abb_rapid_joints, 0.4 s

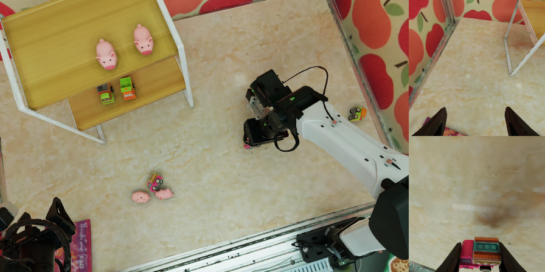R joints 15 109 75 -55 -15 17, 321 -169 52, -6 26 -97, -4 -97 -25, 44. L joints 10 46 33 -22 1 0, 278 352 182, 81 14 -57, 18 -98 0, 70. Camera 235 -2 769, 18 -5 -98, -27 -96 0
T_ROB_R: MoveAbsJ [15.0,109.1,74.6,-54.8,-15.0,16.9], vmax, fine, tool0;
T_ROB_R: g_MoveTo 44.4;
T_ROB_L: MoveAbsJ [10.1,45.8,33.0,-22.3,0.5,-0.2], vmax, fine, tool0;
T_ROB_L: g_MoveTo 69.5;

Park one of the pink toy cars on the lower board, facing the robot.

T_ROB_R: MoveAbsJ [16.3,87.9,47.9,-13.2,-25.5,2.5], vmax, fine, tool0;
T_ROB_R: g_MoveTo 39.5;
